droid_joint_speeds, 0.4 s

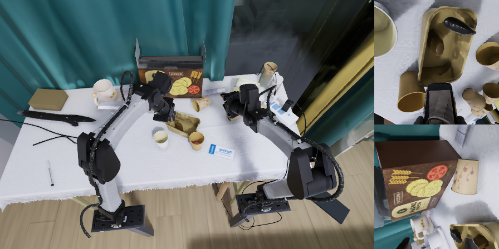R joints 11 80 53 -5 -10 82, 411 -190 208, 79 34 -52, -47 -22 -85, 47. L joints -32 108 103 -64 7 -102, 359 50 199, 24 -29 -93, 89 -31 33, 30. Camera -146 13 914, 53 -3 -84, -10 -100 -2

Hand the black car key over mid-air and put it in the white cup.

[0.00, 0.01, 0.01, 0.00, 0.00, 0.00, 0.49, 0.10, 0.08, 0.01, -0.23, 0.00, 0.07, 0.73]
